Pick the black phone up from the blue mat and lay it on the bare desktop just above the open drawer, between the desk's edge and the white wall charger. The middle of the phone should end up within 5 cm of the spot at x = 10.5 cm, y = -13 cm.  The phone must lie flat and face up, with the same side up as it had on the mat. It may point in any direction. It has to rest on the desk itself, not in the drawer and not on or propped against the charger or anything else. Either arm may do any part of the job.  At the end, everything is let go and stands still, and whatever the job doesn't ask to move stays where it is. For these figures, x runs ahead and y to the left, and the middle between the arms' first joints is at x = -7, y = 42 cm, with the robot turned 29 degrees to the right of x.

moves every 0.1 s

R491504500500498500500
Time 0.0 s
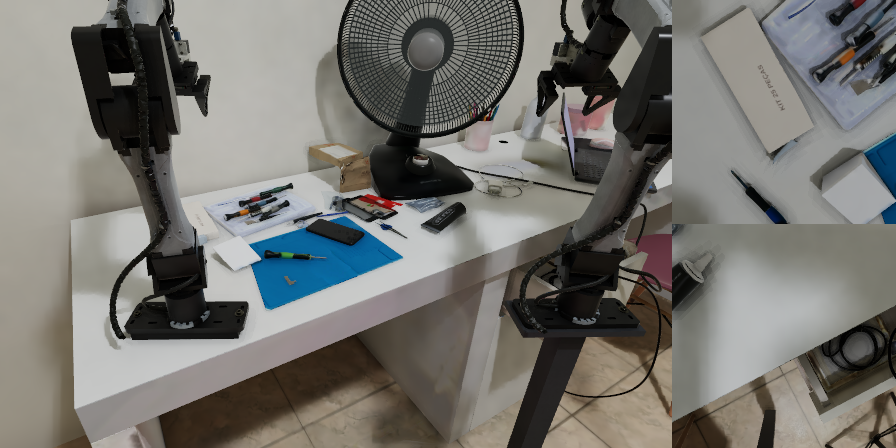C529 R616552462498590544600499505093 L423553457498589545600502501093

R481508500500495500500
R463516500500490500500
R450520499502487501500
R438523500503485501500
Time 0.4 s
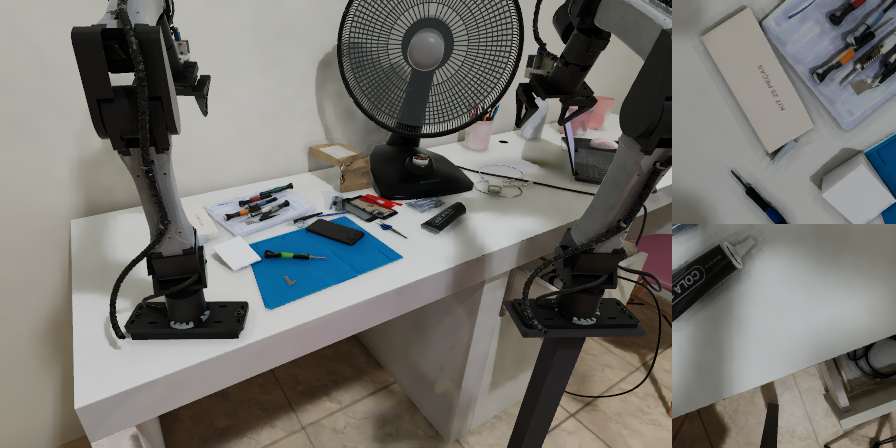C529 R603559461492591541598500520093 L423553457498589545600502501093

R434524502504485501500
R431525505505485502500
R431526506505486502500
R431526507505486502500
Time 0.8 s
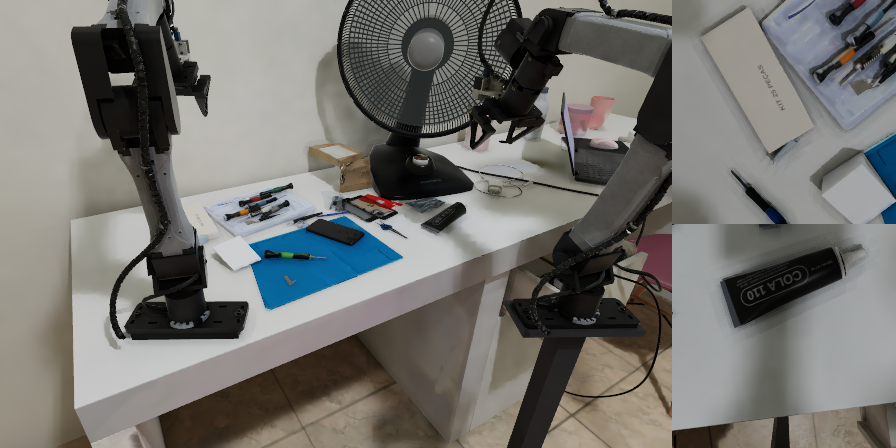C529 R582568460483591538592500539093 L423553457498589545600502501093

R429526509505486503500
R428530510504485503500
R427531509504485503500
R426529508504484503500
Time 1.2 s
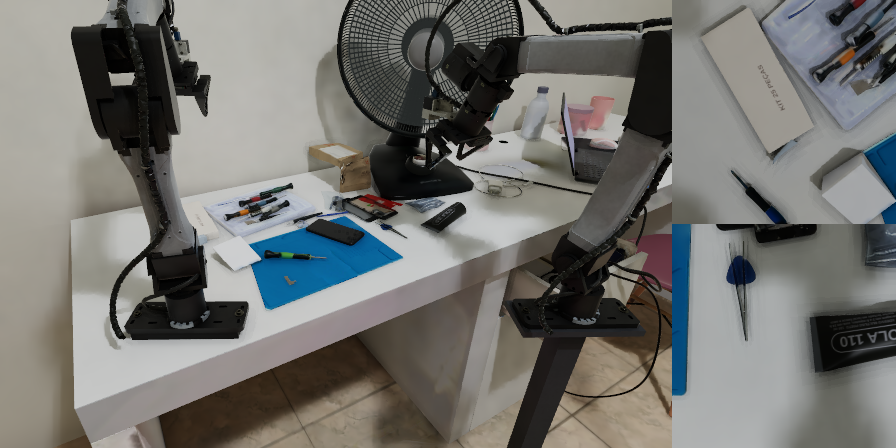C529 R559578460475590535582501558093 L423553457498589545600502501093

R425528508504484503500
R424529508504483503500
R423527508504482504500
R425520508505483505500
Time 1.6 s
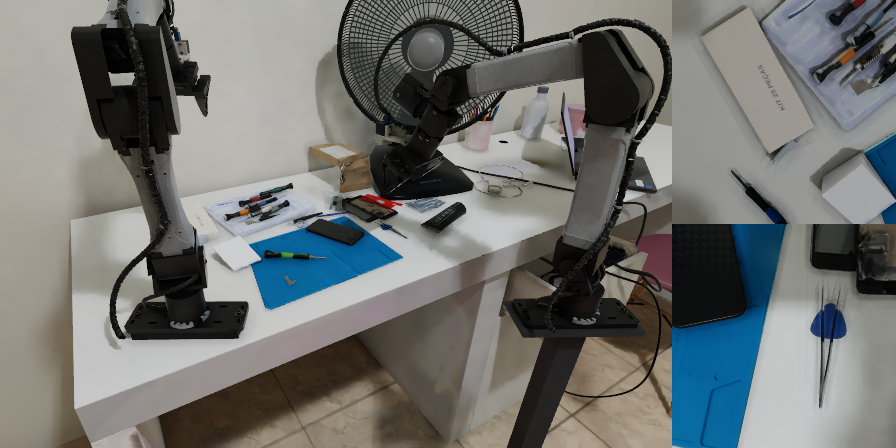C529 R533593461469591528568500573093 L423553457498589545600502501093

R429514508505483506500
R443508505504486506500
R456505503503488505500
R473500501503492504500
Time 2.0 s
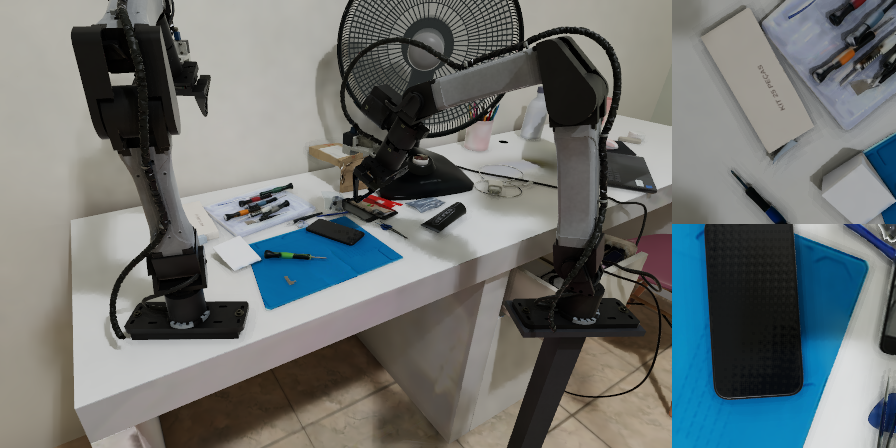C529 R518598463463589526558500581093 L423553457498589545600502501093

R483497500502494503500
R489496499501496502500
R491496499501497502500
R492497499500497502500
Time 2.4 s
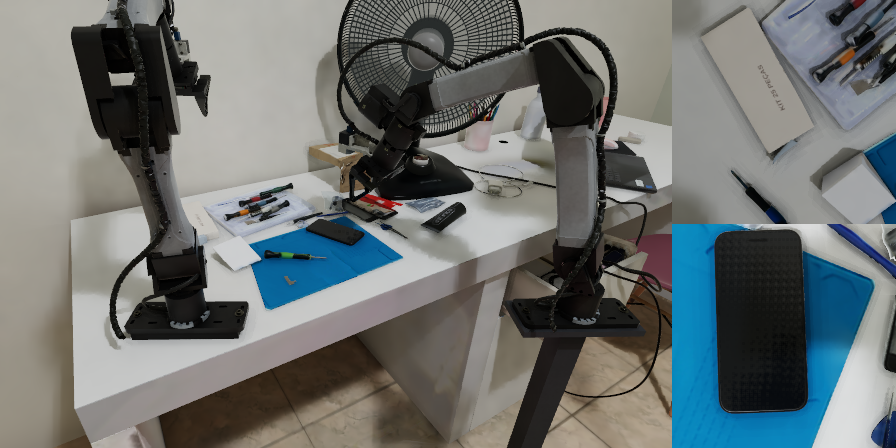C529 R516597463461588527557500582093 L423553457498589545600502501093

R493499498
R493499498
R495500498
R497500499
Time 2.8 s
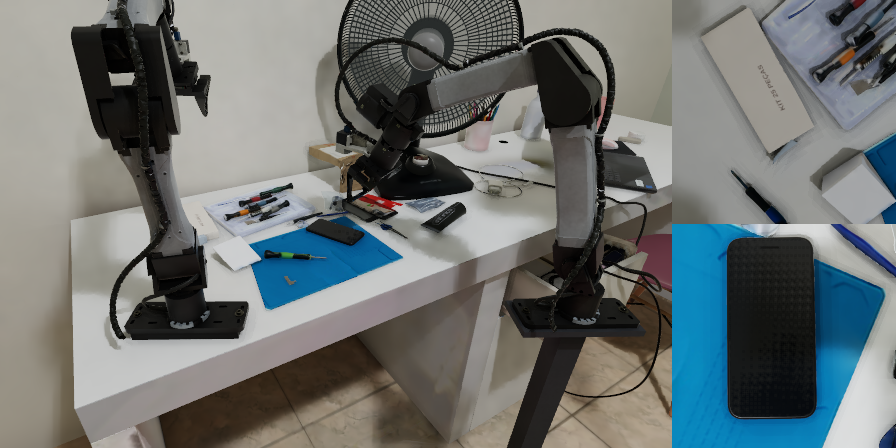C529 R515597463460588526555501584093 L423553457498589545600502501093

hold
hold
hold
R496504503
R490509505
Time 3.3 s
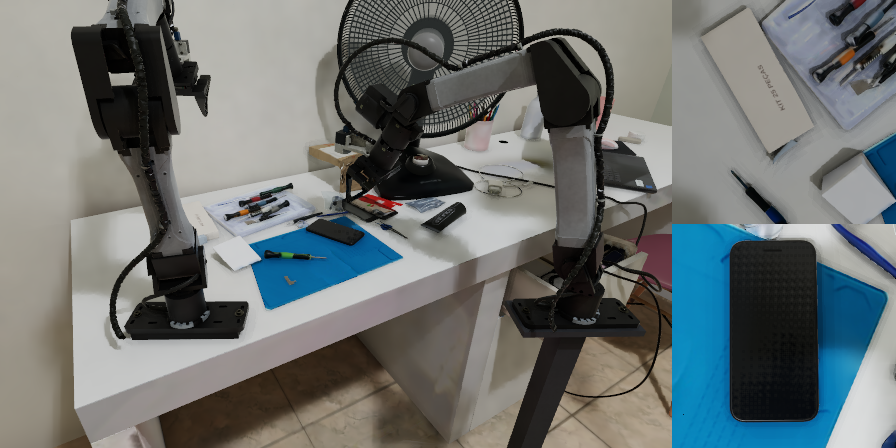C529 R514597463459588525554501584093 L423553457498589545600502501093

R481520508
R475529509
R472537511
R473542513501501500500
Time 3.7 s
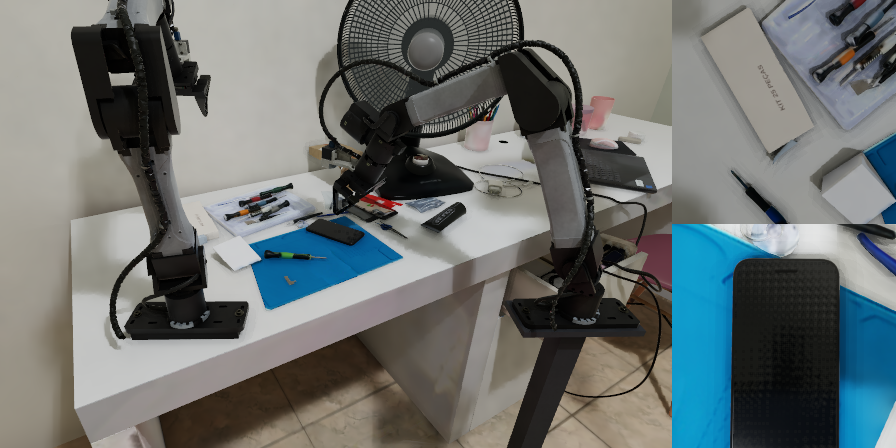C529 R506608465460589523552501585093 L423553457498589545600502501093

R478538513
R483534512502502502500
R488525511502502502500
R490520510503503502500
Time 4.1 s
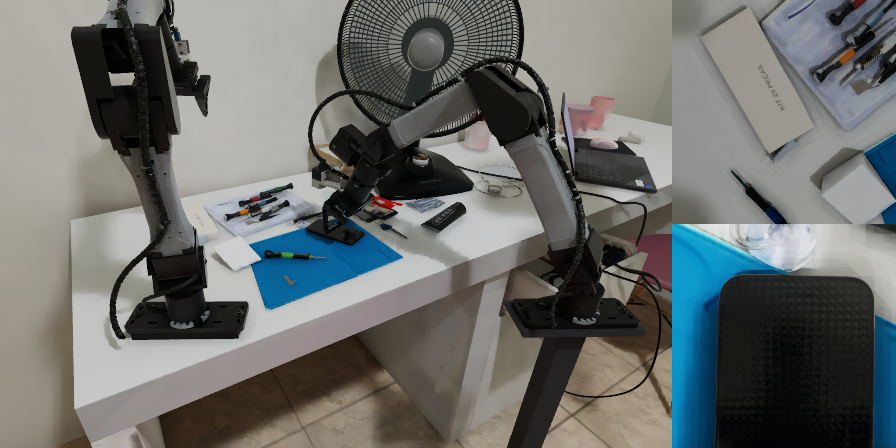C529 R501621468460589523552501586093 L423553457498589545600502501093

R493517508502503502500
R495515507502503501500
R497513505501503501500
R499513504
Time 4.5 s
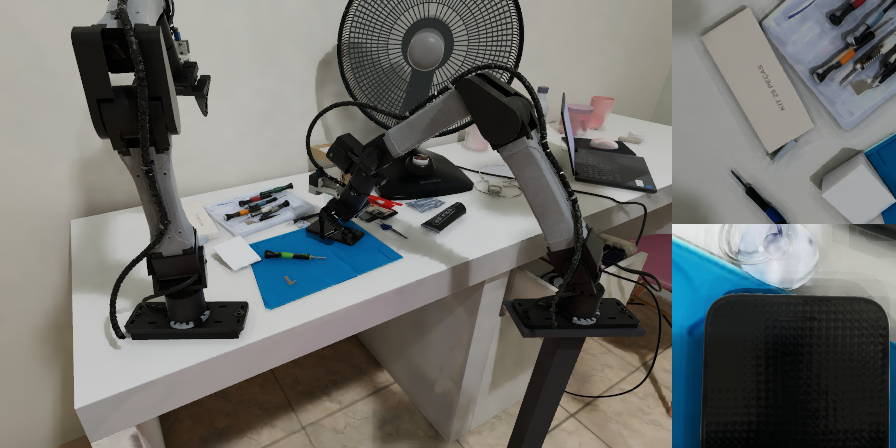C529 R499625469458588524552501586093 L423553457498589545600502501093

R500509503
R502507502
R503504501
R503504501
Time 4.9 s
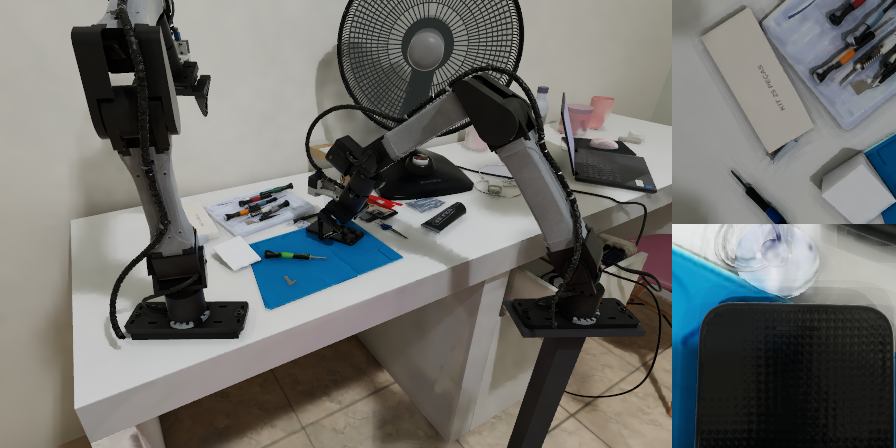C529 R498626470458587525552501586093 L423553457498589545600502501093

R504504500
R504504500500503499500
R504504500
R504504499
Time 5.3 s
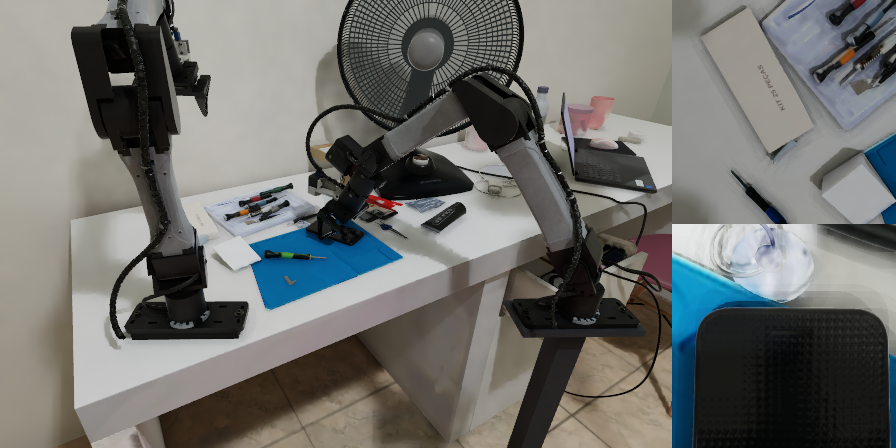C529 R498626470458587525553501585093 L423553457498589545600502501093

R504505498
R503504498
R502502499
R502502499
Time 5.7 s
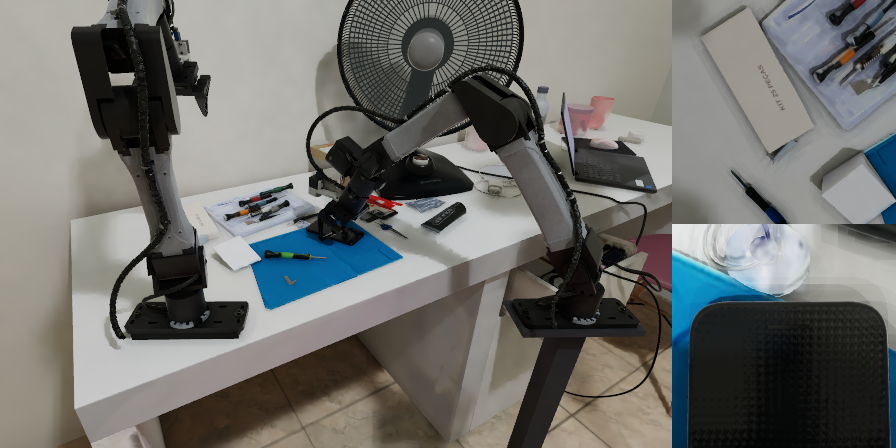C529 R498626470458587526554501584093 L423553457498589545600502501093

R502502499
R502502499
R502502499
R502502498
R502502498
R502502499
R502502499
R502502499
R502502499499500499460
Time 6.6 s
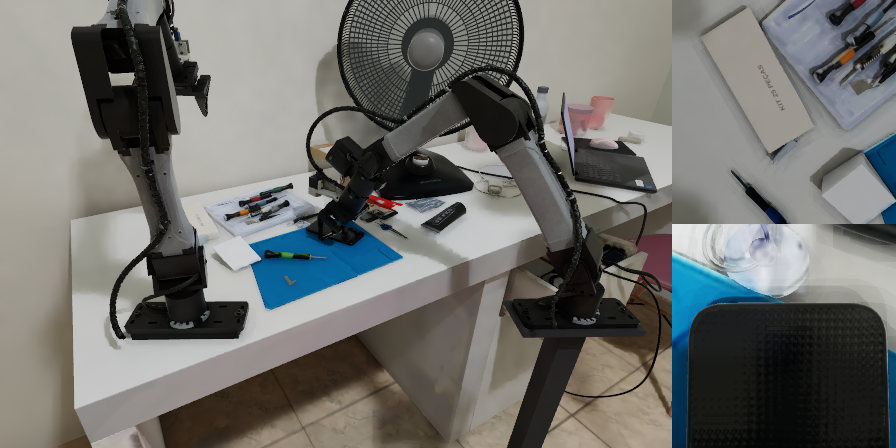C529 R498626470458587526554501584084 L423553457498589545600502501093

R502502499499500499460
R502502499499500498473
R502502499499500498484
R502502499499500498484
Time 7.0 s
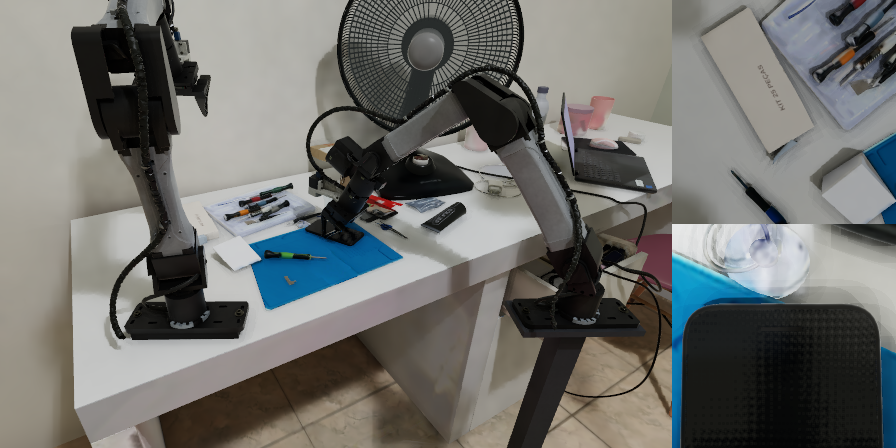C529 R498626470458587526554501584064 L423553457498589545600502501093

R502502499499500499484
R501496499
R501491500
R503480500
R504470501
R506462502
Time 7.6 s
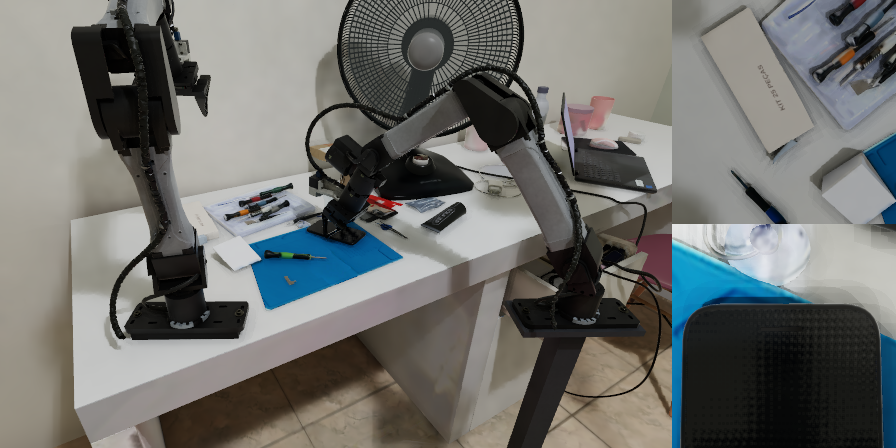C529 R500626469461589524554501584064 L423553457498589545600502501093

R507454504
R504452506503499504490
R500450511505499506490
R493451514507499509490
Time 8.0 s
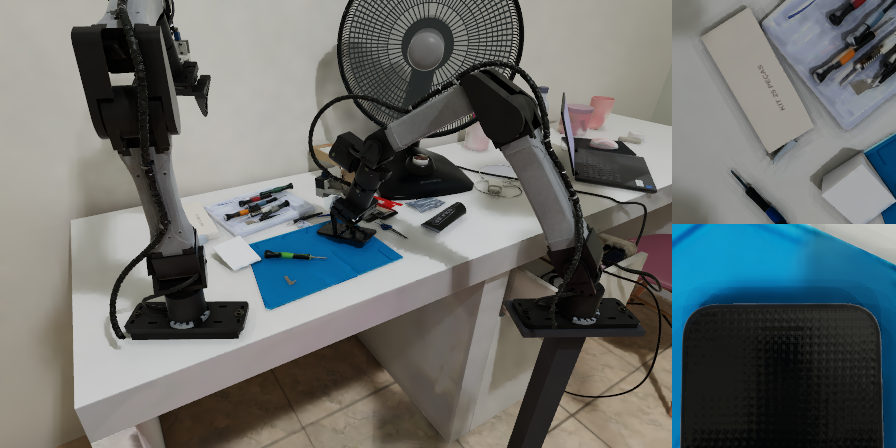C529 R506624466469593519554501584064 L423553457498589545600502501093

R487452514508499511490
R483454514509499512490
R482456515509499512490
R482456515509499512490
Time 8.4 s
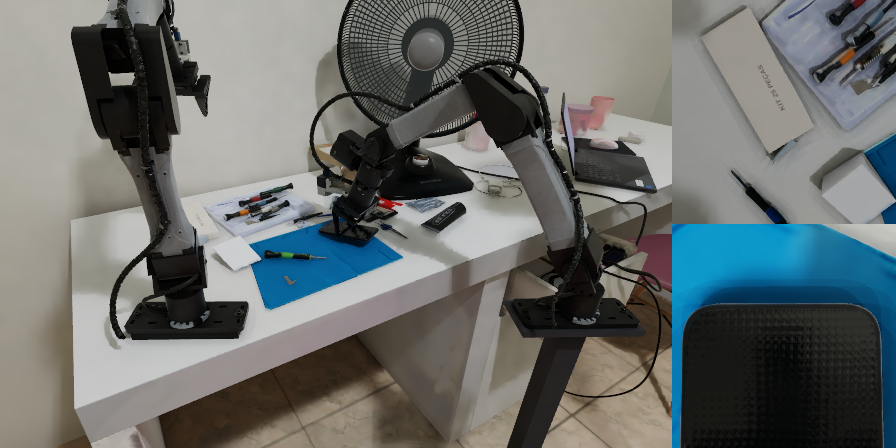C529 R506623466469593519554501584064 L423553457498589545600502501093

R482456515509499512490
R483459514509499512490
R486469511507499509490
R491485507504499506490
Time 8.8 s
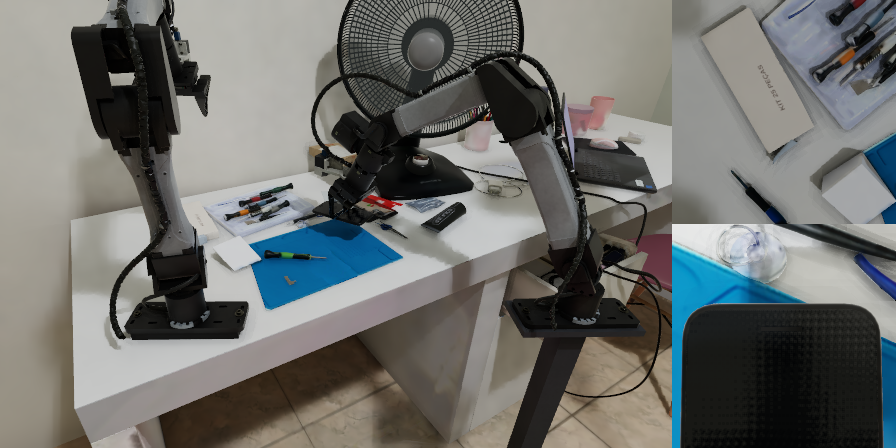C529 R502612470460588526554500584064 L423553457498589545600502501093

R496499503
R500506500
R502507498
R502508498
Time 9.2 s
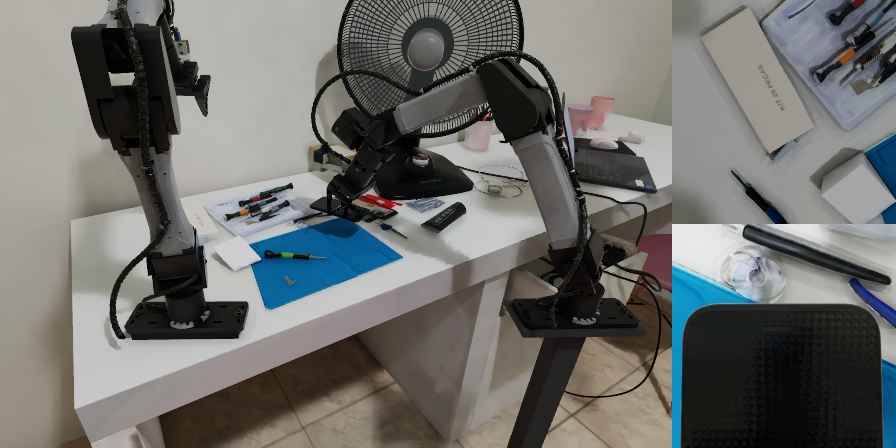C529 R501611471458587526553500585064 L423553457498589545600502501093

R502508498
R502508498
R503508498
R503507498
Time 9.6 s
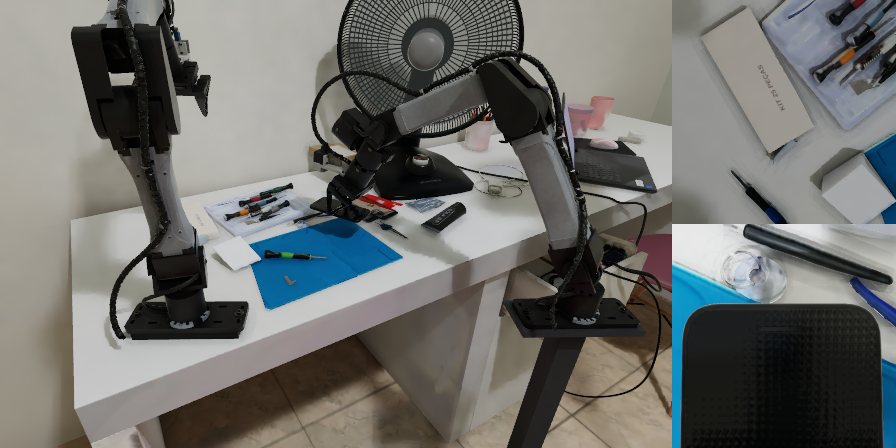C529 R501611470458587526553500585064 L423553457498589545600502501093

R502506498
R501504499
R501504499
R501504499
R500503500
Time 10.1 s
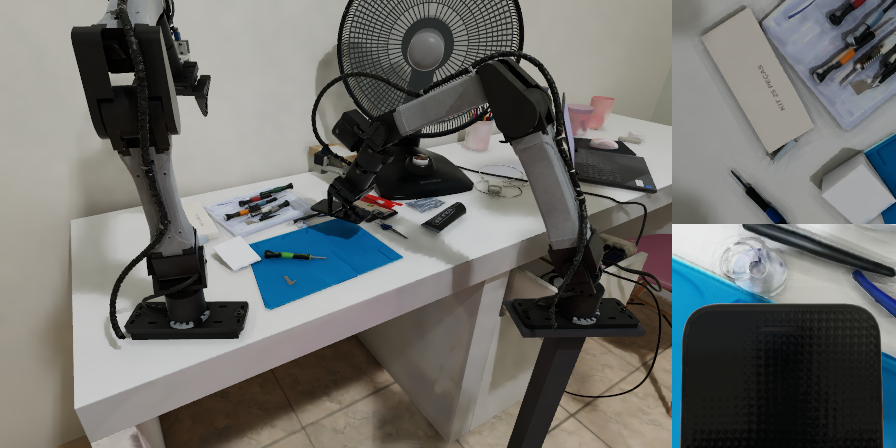C529 R502612470459587526553500585064 L423553457498589545600502501093

R500502500
R500502500
R509501502499503499490
R518499504499505499490
R537496509499510499490
R550488513501514501490
R562476519503519503490
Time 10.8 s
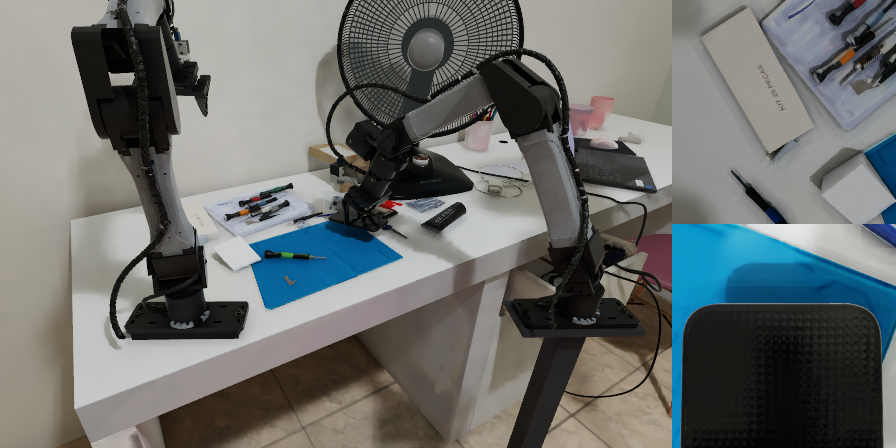C529 R512618470465591523558501581064 L423553457498589545600502501093

R565467524506522505490
R567468526507523505490
R569476525506524504490
R571483523505523502490
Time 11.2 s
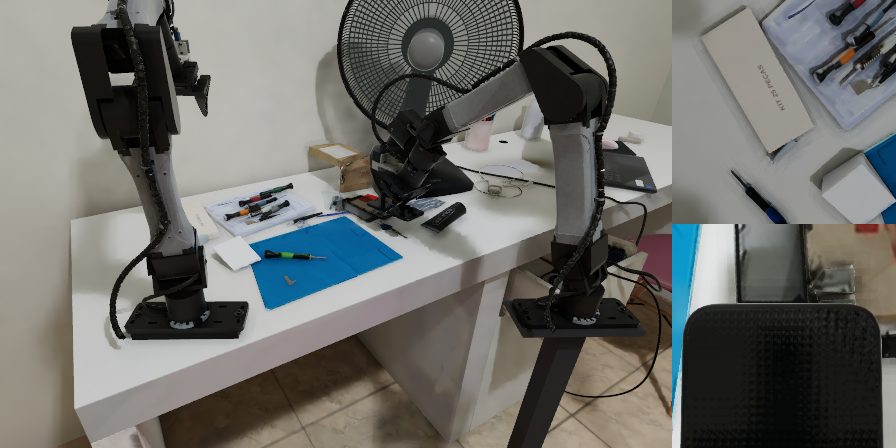C529 R538613477471590533577502564064 L423553457498589545600502501093

R572485522504523502490
R572485522505523502490
R572484522505523502490
R572484521505523501490
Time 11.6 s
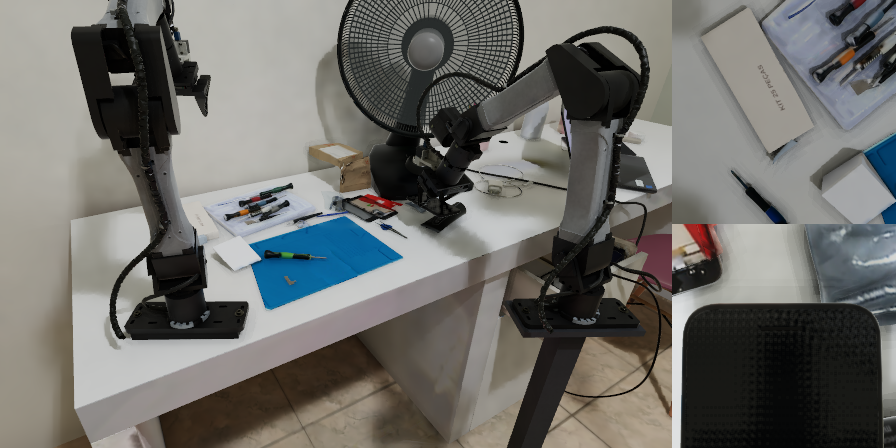C529 R563613483479590539590502544064 L423553457498589545600502501093

R572485521505522501490
R573486520505522500490
R573487519505521500490
R572489518504521499490
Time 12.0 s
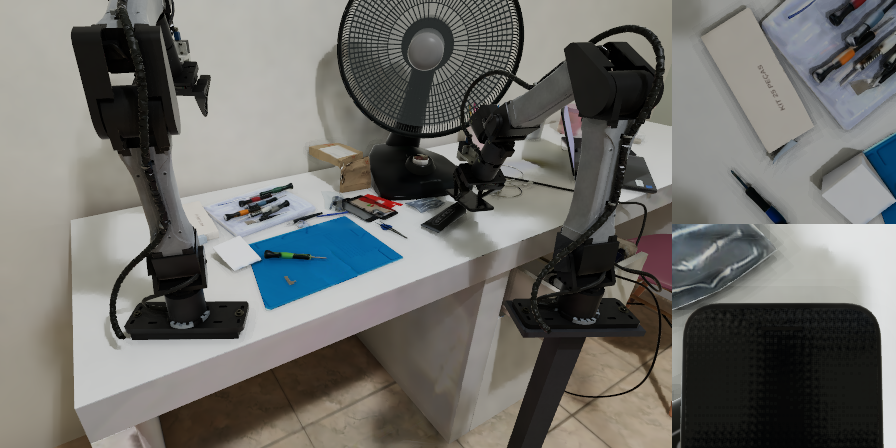C529 R588613490490589544598502519064 L423553457498589545600502501093

R572490518504520499490
R567498517504519499490
R561505519504517499490
R546515518503511499490
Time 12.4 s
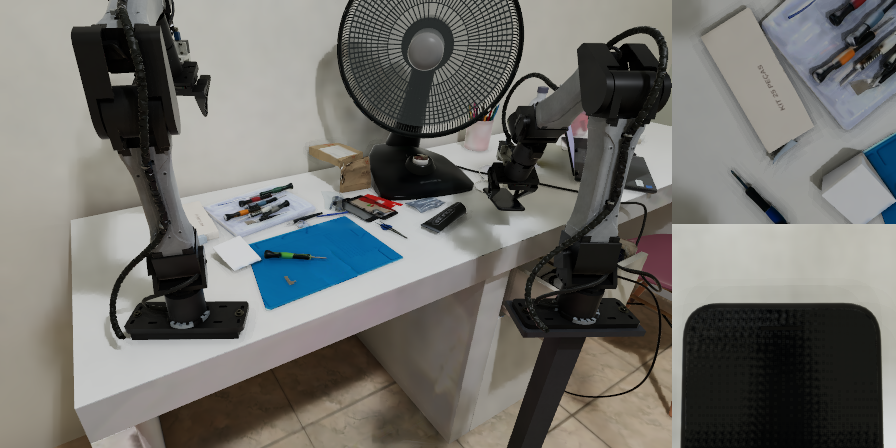C529 R611615493500589545600502497064 L423553457498589545600502501093

R535520516503506498490
R522517515504501498490
R514515513505499499490
R507514509504498499490
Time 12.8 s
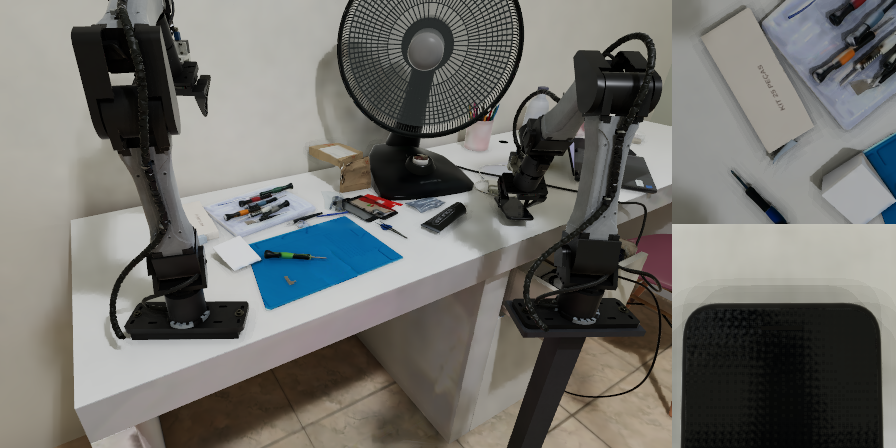C529 R619623496502589546600501493064 L423553457498589545600502501093

R503515506503499499490
R501512505
R501509504
R501504504
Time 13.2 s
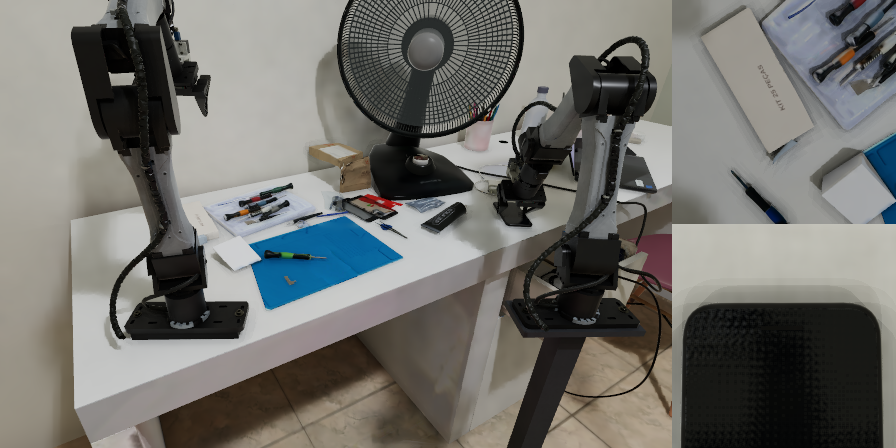C529 R619627497503588547600500494064 L423553457498589545600502501093

R501502502
hold
hold
hold
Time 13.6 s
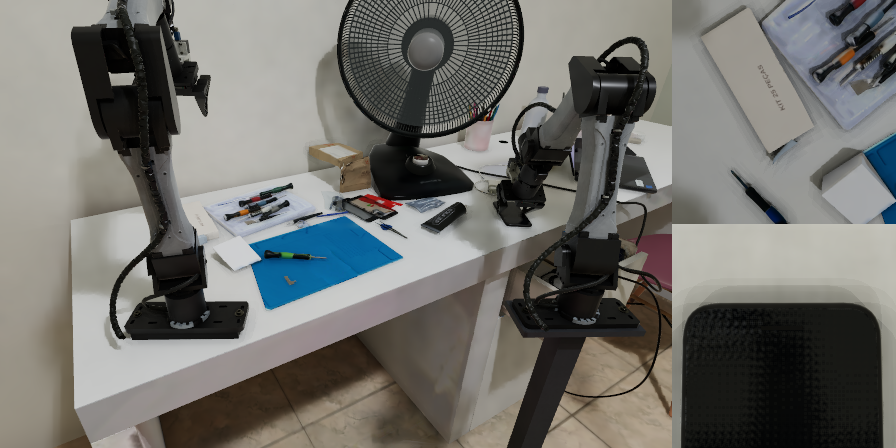C529 R619627497503588548600500494064 L423553457498589545600502501093

hold
hold
hold
hold
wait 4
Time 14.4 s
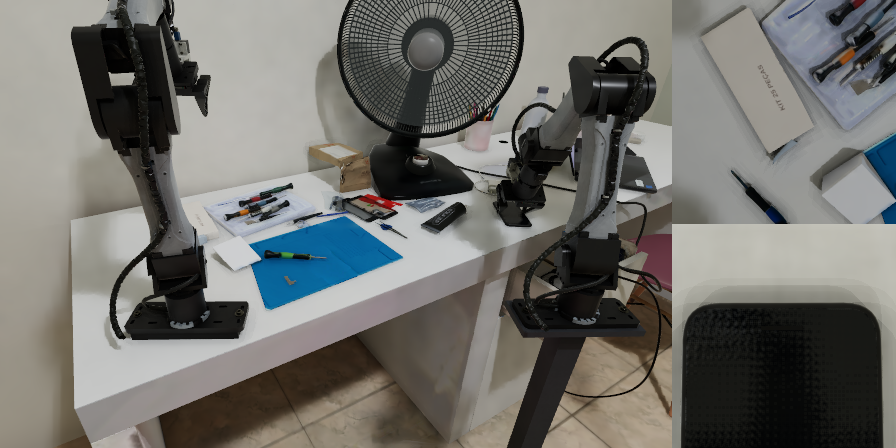C529 R619627497503587548600500494064 L423553457498589545600502501093

R500501498499500500529
R500501499499500500529
R500501499499500500521
hold
